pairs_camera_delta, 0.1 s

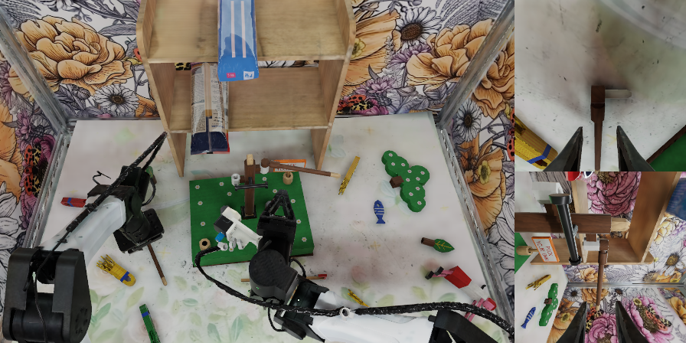R 47 55 745, 17 -84 52, -1 -52 -85, 30. L -270 173 949, 1 49 87, 87 -43 24, 34. Camera 926, 1 -53 -85

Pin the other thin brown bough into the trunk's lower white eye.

R: position x=+0 y=+0 z=+0 rotation rx=+0.0 ry=+0.1 rz=-0.1 | L: position x=+1 y=+13 z=+6 rotation rx=-1.4 ry=+0.4 rz=+0.3 grip=-1
